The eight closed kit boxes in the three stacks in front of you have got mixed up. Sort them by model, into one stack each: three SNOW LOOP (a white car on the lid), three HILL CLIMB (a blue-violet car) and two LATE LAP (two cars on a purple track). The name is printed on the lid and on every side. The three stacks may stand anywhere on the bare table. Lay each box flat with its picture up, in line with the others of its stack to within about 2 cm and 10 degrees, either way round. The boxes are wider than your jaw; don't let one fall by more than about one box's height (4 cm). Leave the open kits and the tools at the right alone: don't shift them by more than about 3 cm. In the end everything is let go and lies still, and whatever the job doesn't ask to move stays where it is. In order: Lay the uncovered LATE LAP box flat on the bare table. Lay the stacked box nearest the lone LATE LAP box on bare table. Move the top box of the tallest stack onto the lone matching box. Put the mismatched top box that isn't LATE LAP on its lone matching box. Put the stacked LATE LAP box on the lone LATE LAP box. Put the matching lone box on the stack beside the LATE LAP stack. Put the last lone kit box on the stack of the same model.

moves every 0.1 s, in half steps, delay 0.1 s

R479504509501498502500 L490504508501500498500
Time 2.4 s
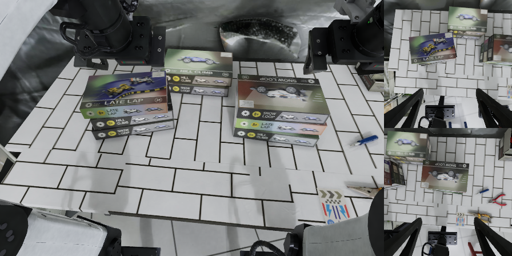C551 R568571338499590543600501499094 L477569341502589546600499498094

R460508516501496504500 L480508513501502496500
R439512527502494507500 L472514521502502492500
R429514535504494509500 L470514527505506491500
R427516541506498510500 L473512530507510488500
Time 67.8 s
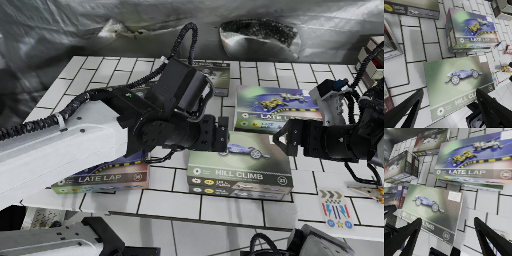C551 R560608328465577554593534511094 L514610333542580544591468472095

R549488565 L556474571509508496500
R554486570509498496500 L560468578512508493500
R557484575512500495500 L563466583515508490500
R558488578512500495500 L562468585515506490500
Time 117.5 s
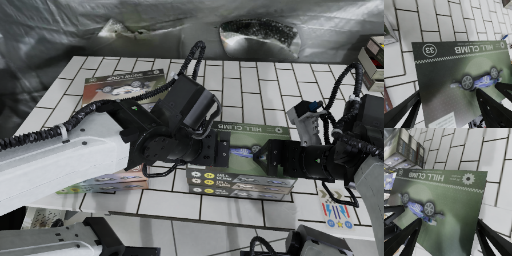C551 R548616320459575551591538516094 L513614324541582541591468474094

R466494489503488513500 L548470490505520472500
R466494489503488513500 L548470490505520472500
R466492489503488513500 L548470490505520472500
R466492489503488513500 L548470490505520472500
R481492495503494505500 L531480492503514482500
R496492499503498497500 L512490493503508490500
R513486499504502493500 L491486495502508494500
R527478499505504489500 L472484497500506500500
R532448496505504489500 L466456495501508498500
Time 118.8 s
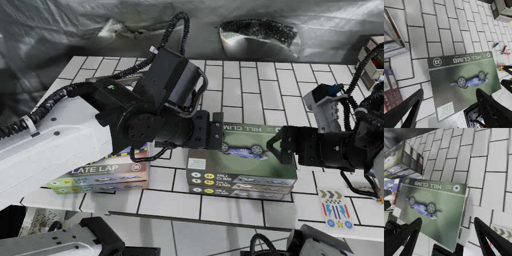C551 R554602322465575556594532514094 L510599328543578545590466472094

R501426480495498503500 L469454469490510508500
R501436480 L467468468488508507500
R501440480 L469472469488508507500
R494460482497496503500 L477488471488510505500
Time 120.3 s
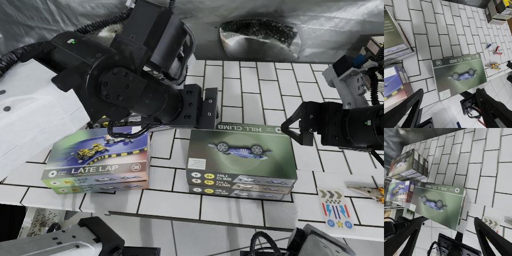C551 R556591320464576554593534514094 L506589327543579543590467472094

R495490495 L493510480493506504500
R497494497 L493510481493506502500
R497496497 L492508483493506502500
R499496498 L492508483493506502500
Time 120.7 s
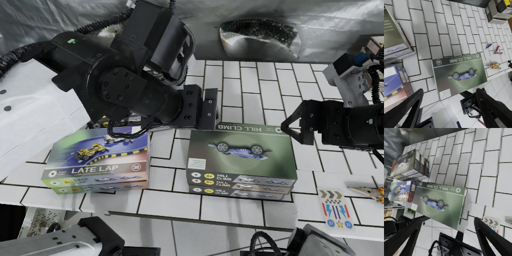C551 R556590320464576554593534514094 L505589327543580543590467472094

R499496498 L494508482493506502500
R498496499 L494508482493506502500
R498496499 L494508482493506502500
R498496499 L493508481493506502500
R498496499 L493506481493506502500
R498496499 L494506484496506501500
L495504486498506501500
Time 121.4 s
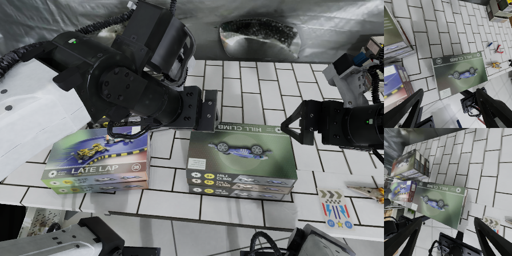C551 R556590320464576554593534515094 L505590326542581542590467472094

L495502486498506501500
L495502486
L495502486
L495502488
L495502486
L497502489
L496500491
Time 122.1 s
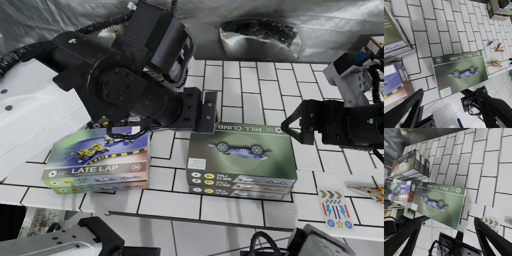C551 R556590320464576554593534515094 L505590326542581541590468471094

L496500491
L496500491
L496500491
L496500491
L496500491
L496498493
L497498495
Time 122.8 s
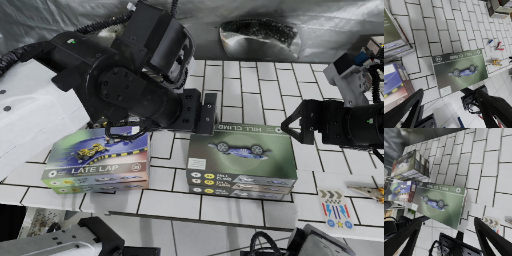C551 R556590320464576554593534514094 L505590325542581540590468470094

done
